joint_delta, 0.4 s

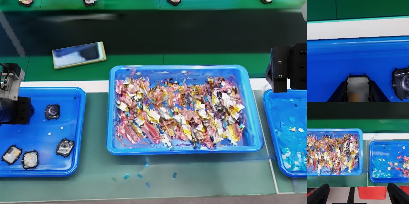R joints -13 77 99 -84 -5 -13, 277 -262 318, 48 -1 -88, 1 -100 2, 92. L joints 22 100 52 -17 12 21, 355 324 20, 44 -4 -90, -4 -100 3, 38. Camera 0 1 715, 48 -3 -88, -1 -100 3

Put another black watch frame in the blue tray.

L497489511486496500515
